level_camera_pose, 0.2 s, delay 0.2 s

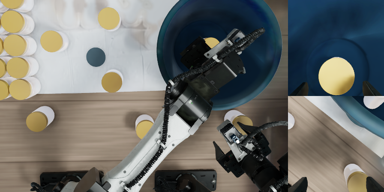R 239 683 -227, -28 90 34, 77 -1 64, 75. L 196 731 -16, 37 83 41, 73 1 -68, 69. Camera 855, 3 98 -18, 100 -3 0
R560671193472590534577499564075 L549683246537583541573501432069

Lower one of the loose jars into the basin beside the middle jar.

R560671193472590534577499564074 L543668244530586541576504435074
